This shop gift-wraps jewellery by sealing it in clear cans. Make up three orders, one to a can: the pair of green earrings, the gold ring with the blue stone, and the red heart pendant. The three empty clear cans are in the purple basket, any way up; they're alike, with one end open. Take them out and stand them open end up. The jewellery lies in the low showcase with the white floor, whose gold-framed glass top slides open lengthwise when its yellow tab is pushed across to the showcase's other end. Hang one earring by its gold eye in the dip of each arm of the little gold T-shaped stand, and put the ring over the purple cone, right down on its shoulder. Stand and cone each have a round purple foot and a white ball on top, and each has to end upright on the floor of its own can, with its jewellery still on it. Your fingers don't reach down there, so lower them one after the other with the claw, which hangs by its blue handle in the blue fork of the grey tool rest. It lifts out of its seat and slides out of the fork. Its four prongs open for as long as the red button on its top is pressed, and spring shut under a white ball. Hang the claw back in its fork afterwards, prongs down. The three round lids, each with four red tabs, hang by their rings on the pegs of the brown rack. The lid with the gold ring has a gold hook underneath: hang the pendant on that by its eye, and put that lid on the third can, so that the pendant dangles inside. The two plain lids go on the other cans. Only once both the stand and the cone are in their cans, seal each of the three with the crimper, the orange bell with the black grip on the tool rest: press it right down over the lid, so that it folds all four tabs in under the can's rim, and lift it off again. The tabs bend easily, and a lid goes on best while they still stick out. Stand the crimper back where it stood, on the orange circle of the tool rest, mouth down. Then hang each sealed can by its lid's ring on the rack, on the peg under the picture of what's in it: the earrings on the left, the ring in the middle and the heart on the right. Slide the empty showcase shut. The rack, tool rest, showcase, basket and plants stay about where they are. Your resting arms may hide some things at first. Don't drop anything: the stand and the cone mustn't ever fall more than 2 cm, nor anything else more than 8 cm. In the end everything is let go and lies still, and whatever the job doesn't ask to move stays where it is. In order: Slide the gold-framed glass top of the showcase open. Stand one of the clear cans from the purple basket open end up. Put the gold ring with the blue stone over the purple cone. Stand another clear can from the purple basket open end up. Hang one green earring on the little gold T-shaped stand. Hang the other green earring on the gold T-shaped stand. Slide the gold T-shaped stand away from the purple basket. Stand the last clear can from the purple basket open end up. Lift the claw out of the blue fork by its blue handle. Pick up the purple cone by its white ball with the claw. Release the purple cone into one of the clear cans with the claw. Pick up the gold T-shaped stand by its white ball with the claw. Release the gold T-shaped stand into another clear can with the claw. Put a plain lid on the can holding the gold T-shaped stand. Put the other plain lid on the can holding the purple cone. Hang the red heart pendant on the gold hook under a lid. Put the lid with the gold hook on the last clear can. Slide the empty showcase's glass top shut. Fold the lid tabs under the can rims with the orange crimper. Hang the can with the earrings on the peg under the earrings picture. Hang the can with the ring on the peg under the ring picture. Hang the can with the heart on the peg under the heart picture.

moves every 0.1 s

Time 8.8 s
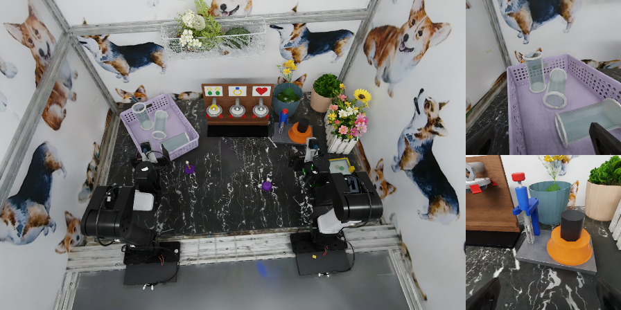C558 R564721395486524596599505513093 L411712392477512597597508522093

R504501496498501499500 L499499507499499499500
R509503492497502498500 L497497514497498498500
R517502485494503495493 L494495533494495495495
R524504479491504493493 L490494547490492493495
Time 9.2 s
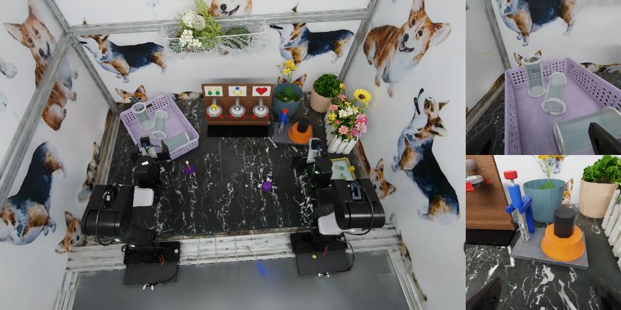C558 R568720393490526596600503509088 L410709398476513596597506524090

R525503475488504492483 L486502556486489491494
R524507473484503492487 L483513555482488490500
R523509472479502493481 L481526551479486490495
R524506473476502494487 L479531548478485490500
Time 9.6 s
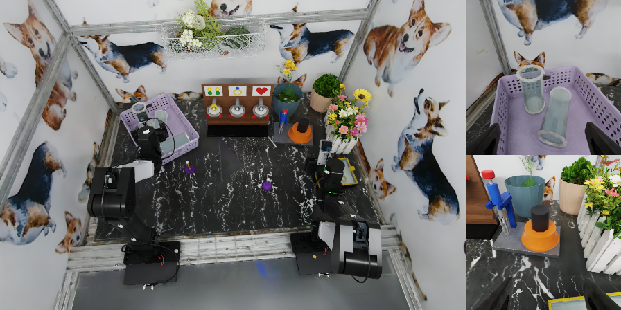C558 R578716386500534594600496502065 L407707419468525591594499533083

R527497475474502495480 L478531543479484490494
R529493473472502496487 L476530539479484490500
R537496474469502499481 L476528532480483491494
R541499474467501501487 L476527526481483492500
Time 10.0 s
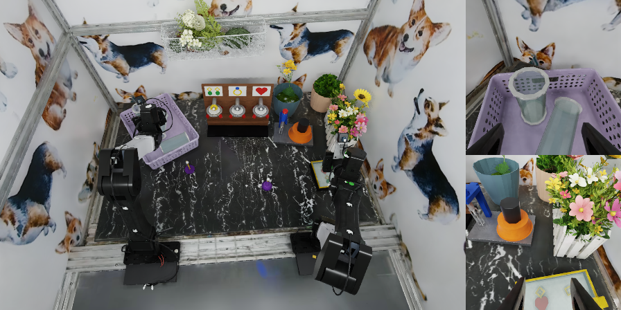C558 R593707381511552585599489493040 L401711435460541582589496546076

R545514480469499504492 L481525514483486494500
R545531484471497508500 L484522505486489496500
R540546488477496509500 L488518497489492498500
R537550493484495508500 L490513495492494499500
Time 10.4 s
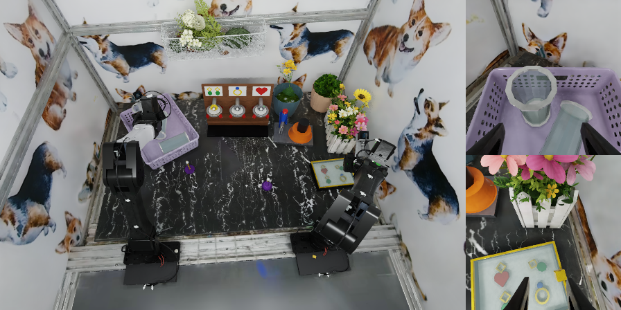C558 R610716378511575565599494490036 L398714439455550574585496553075

R526534500492494504500 L492510495495496499500
R521521505498494502500 L493507497496496500500
R512502509503494498500 L493505499497497500500
R508493510505495497500 L494504499498497500500
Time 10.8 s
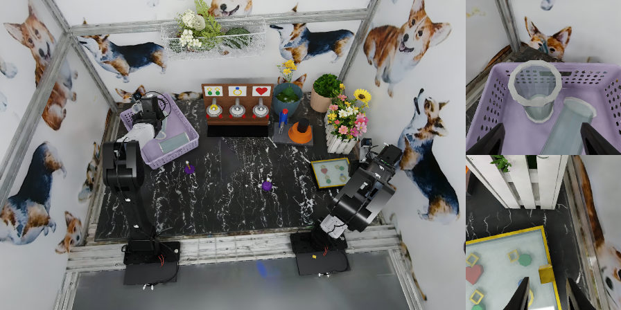C558 R617729376505583556600499492036 L397716438454553571583498555075

R504489509505496497500 L495503499
R503490508504497498500 L496502499
R502491507504497499500
R502491507504498499500
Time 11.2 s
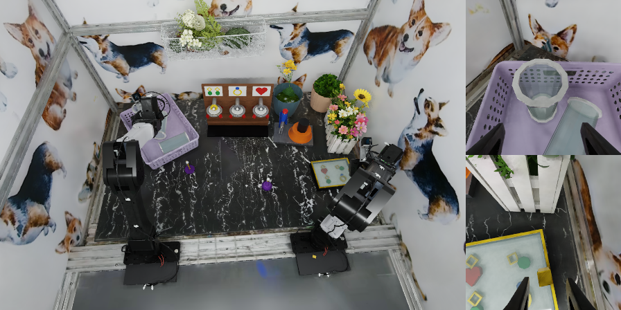C558 R617728377505581558600498494036 L396717437453554570582498557075

R502493506503498499500
R501496503
R500498501
hold
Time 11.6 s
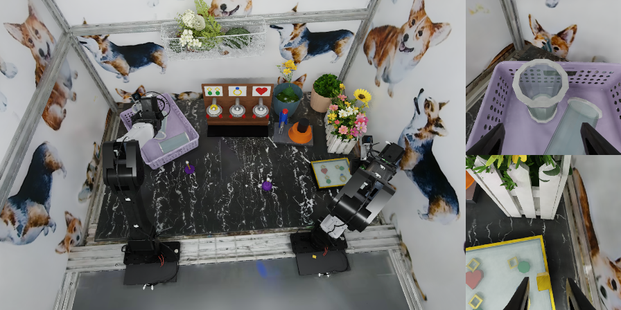C558 R618727378505580560600497496036 L396717437453554570582498557075

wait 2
R499503500 L499502502
R497505500500499500500 L498504504
R496513500 L494508509
R494521500 L492511513
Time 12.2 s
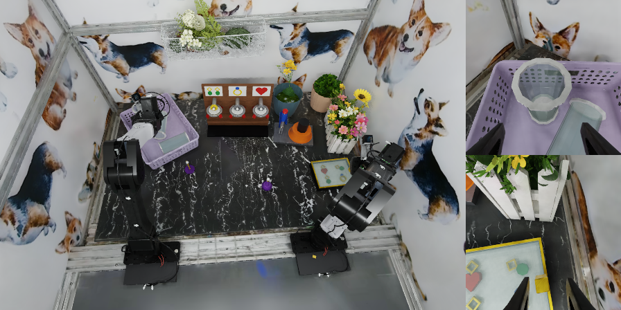C558 R618727379505579561600496496036 L395719438452555569582499558075

R492527498 L490513516
R492528497 L491513517
R490519499 L493511517
R487512500 L495508517502503501500
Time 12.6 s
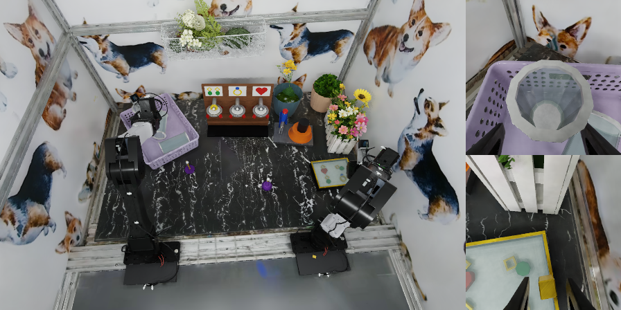C558 R616733378504580560600497497036 L390724442451555567581499559075

R481508499 L497507516502504501500
R477506496 L497507516502504501500
R474503495497502500500 L497507515502503500500
R472503494494502500500 L497507515501503500500
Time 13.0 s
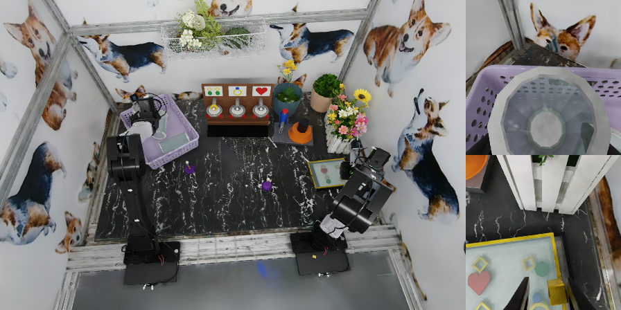C558 R610734379503579561600496499036 L388728446451555568581499559075

R471504493491503501500 L498505512501503500500
R470508489488504502500 L500504510501503500500
R469511486486505503500 L501502506501503501500
R470511484485505503500 L503500505501504501500
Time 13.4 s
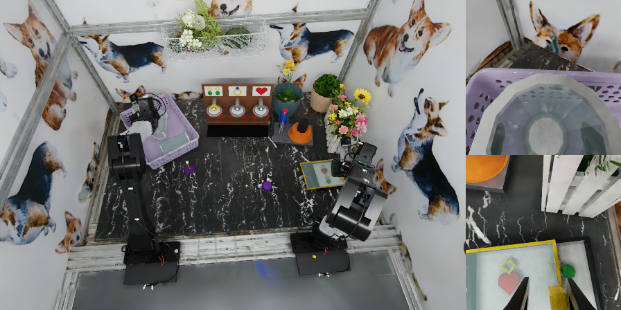C558 R601733380503583556600495502036 L387729448451555568581498559075

R471511483484505503500 L503499504501504501500
R472510483484506503500 L503499504501503500500
R473508483484506502500 L503500503
R473507483484506502500 L503500503
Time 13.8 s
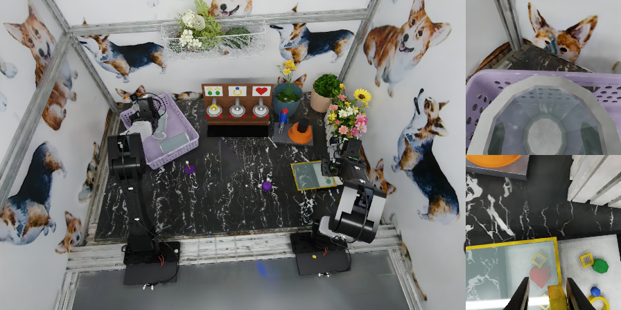C558 R591734379502589546600497503036 L387729448452554569581498558075

R474506484484506501500 L502500503
R476505484484506500500 L502500502
R478505484486506500500
R481506484487507500500
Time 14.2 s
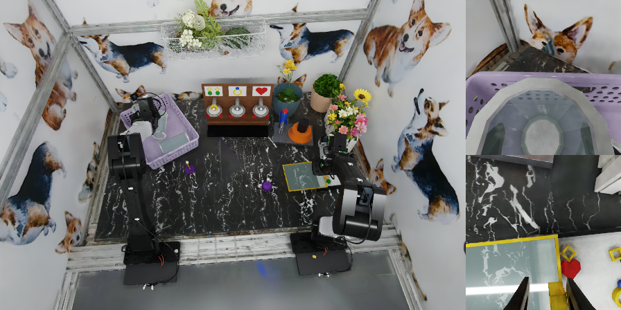C558 R582734377501593537600498503036 L388729449453554570582498557075

R485506485489506499500
R488506486491506499500
R493506487493505499500
R496506488494505499500
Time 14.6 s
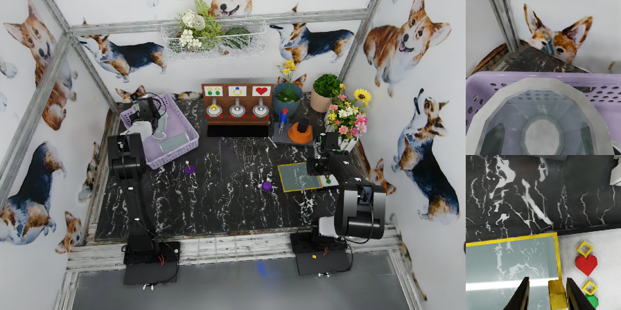C558 R578734377501594534600498501036 L388729449453554570582498557075

R499505488494504498500
R500505488494504498500
R501505488494503498500
R501505489495503499500
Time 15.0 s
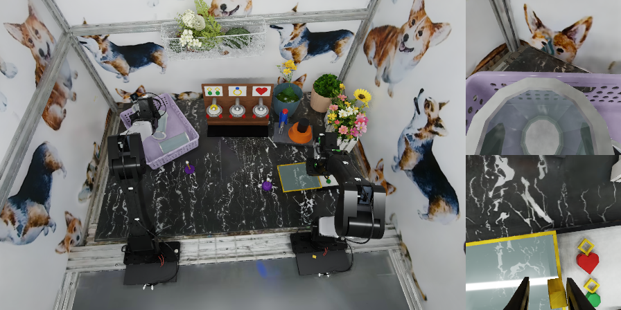C558 R578734376502594533600498500036 L388729449453554570582498557075

R501505490495502499500
R500504492496502499500
R500503494497501499500
R500502496
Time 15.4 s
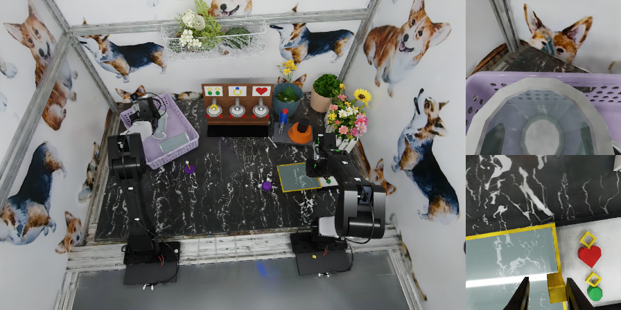C558 R577735374503595530600498498036 L388729449453554570582498557075

R501501498
hold
hold
hold
hold
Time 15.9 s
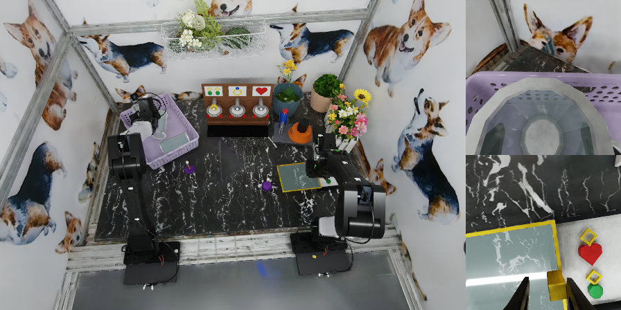C558 R577735373503596529600498498036 L388729449453554570582498557075

L500500499500500500468
L500500499500500500468
L500500499500500500483
L500500499500500500487
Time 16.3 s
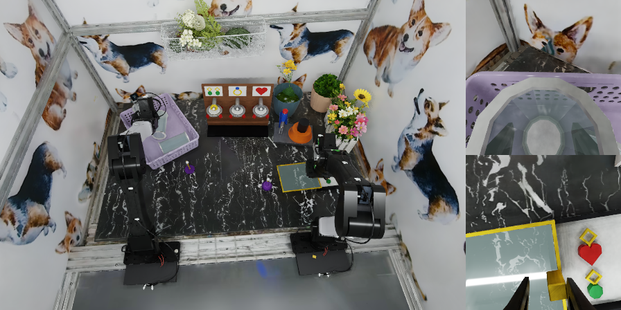C558 R577735373503596529600498498036 L387729449453554570582498557057

L500500499500500500487
L500500500500500500487
R501499501 L500497499
R502496501 L500494499
R504488499 L501481498
R506479497 L503468497
R515473487498497499500 L505448494
R522469477497495499500 L507428491
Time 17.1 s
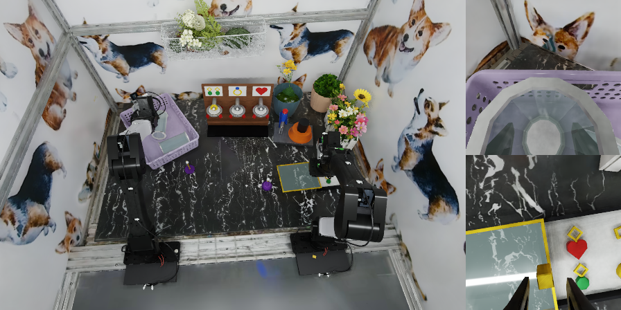C558 R582731372505596529600496497036 L388728448453558567582500557057

R536483471494491499504 L511412487503501501490
R543497470491487501500 L514401486507502501490
R549509484491484502506 L530414475507507501490
R550514500493482503500 L543433465506511500490
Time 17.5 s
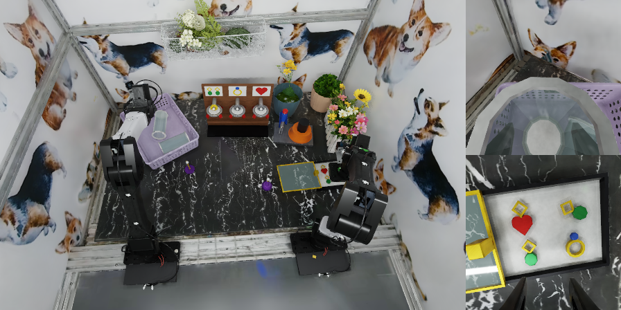C558 R597730365506597522600494498041 L391710444455557569583500555057

R538509511497483503500 L556455453503516500490
R528503515501485503500 L563470448502519500490
R513496514503489502500 L566474448502522500490
R503495511503492502500 L566469450505523499490
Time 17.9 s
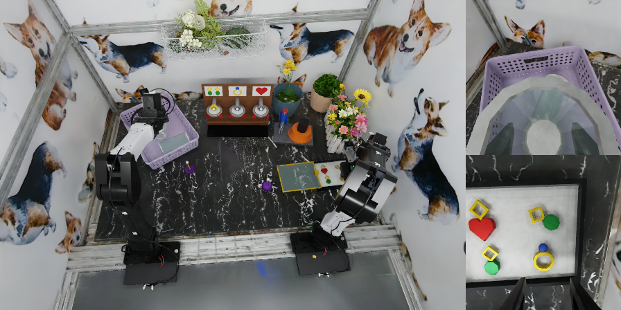C558 R609733367502599517599496510043 L413704426470560574593501537057

R498496506503495502500 L566463454507525499490
R497496504502497502500 L567462454508526498490
R497496504502498503500 L570466457508528498490
R497497504502498503500 L572471457506529498490
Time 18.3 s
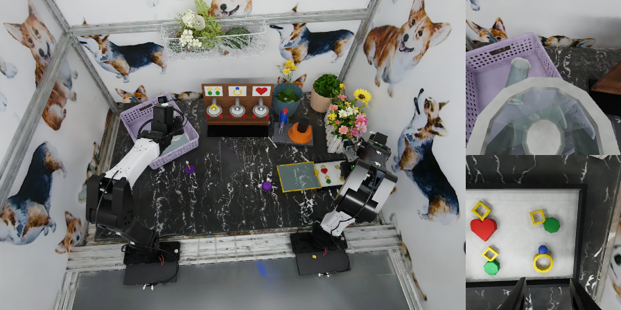C558 R609733368502598518599496513043 L435698411492559580599499511057

R497497503502499502500 L575479461505531498490
R497498501 L576484463505531498490
R498499499 L577492467505532498490
L579497472505531498490
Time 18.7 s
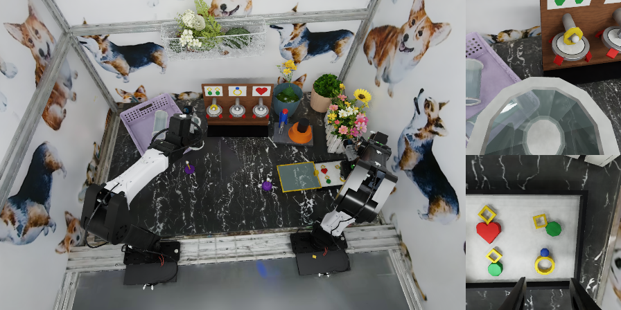C558 R608733369500598520599497514043 L460700400518561577598499478057

L580499480507530497490
L581503486507529496490
L581514490507527496490
L580519491506525495490
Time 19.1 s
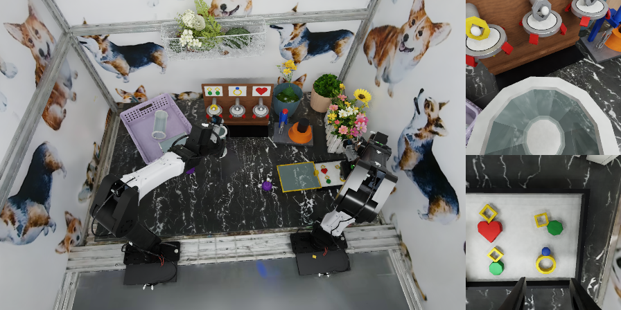C558 R608733369499598519599498514043 L484708396539561569587499452057

L577519494507523494490
L574517496508521493490
L559513500509516492490
L546507504510512491490
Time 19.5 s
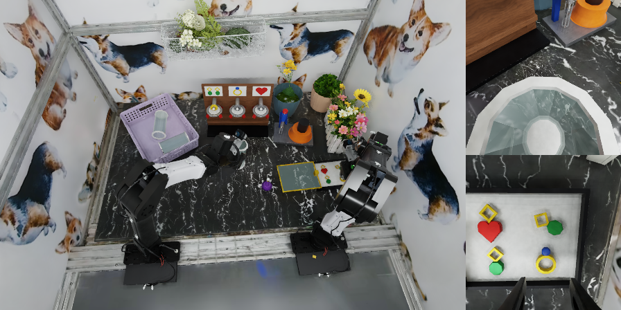C558 R608733369499598519599498514043 L503725392550564558576498436057

L531495508510508490490
L521490508510505490490
L514485507508503492490
L510484504507503493490
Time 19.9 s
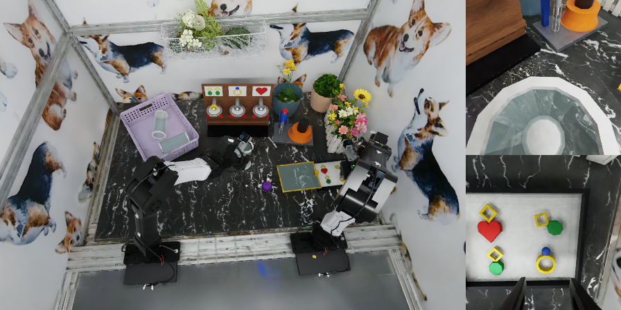C558 R608733369499598519599498514043 L507728394555559559574498433057

L509485503506502495490
L508486502505502495490
L507487501504502496490
L506488501504502496490
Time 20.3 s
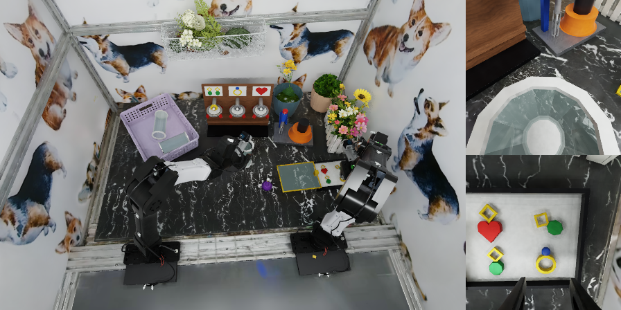C558 R608733369499598519599498514043 L508726394556557560574498433057

L506489501504502497490
L504491500503502497490
L502494500
L501496500
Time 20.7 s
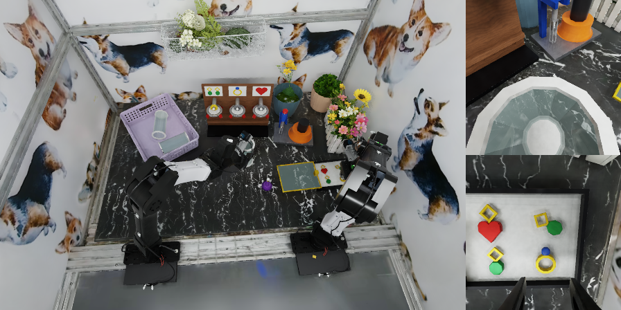C558 R608732369500598519599498514043 L509725395558554560573498431057

L501496500
L500496500
L500496500
L500497500
L500497500
L500497500
L500497500
L500497500
L500497500
L500497500
L499497500
L500498500
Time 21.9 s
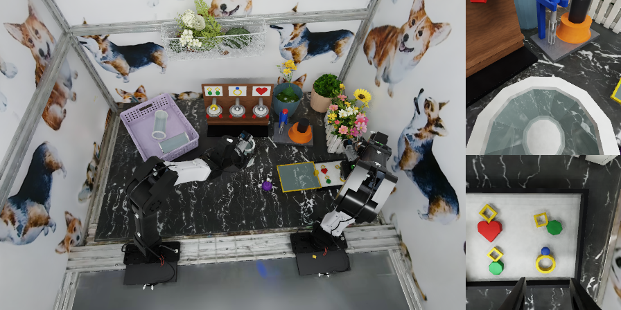C558 R608732369500598519599498514043 L509724395559554560572498431057

L500499500
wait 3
R500503501 L499502501
R500505501 L499505501
R500510501 L500509501
R500516502 L500514501
